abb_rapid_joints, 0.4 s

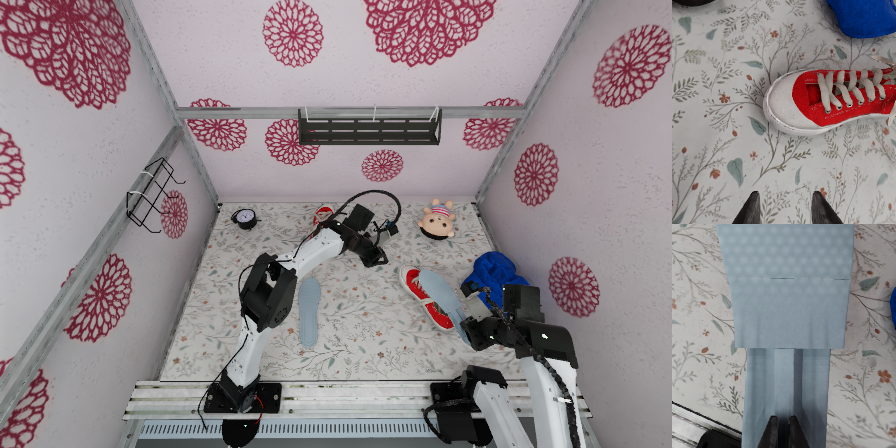R joints -11 37 47 -76 -17 -29, 141 -282 165, 44 20 -87, 38 -93 -3, 7. L joints -39 123 103 -36 29 20, 368 -97 134, 8 -69 -72, -93 -30 18, 31. Camera -122 57 890, 64 0 -77, 0 -100 0
T_ROB_R: MoveAbsJ [-11.3,37.4,46.5,-75.8,-16.8,-28.9], vmax, fine, tool0;
T_ROB_R: g_MoveTo 7.3;
T_ROB_L: MoveAbsJ [-38.7,123.5,103.4,-36.1,29.4,19.7], vmax, fine, tool0;
T_ROB_L: g_MoveTo 30.6;

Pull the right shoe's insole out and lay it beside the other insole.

T_ROB_R: MoveAbsJ [31.1,39.4,43.8,-65.9,6.9,14.7], vmax, fine, tool0;
T_ROB_R: g_MoveTo 0.0;
T_ROB_L: MoveAbsJ [-33.8,111.7,96.9,-36.2,26.7,19.2], vmax, fine, tool0;
T_ROB_L: g_MoveTo 50.2;
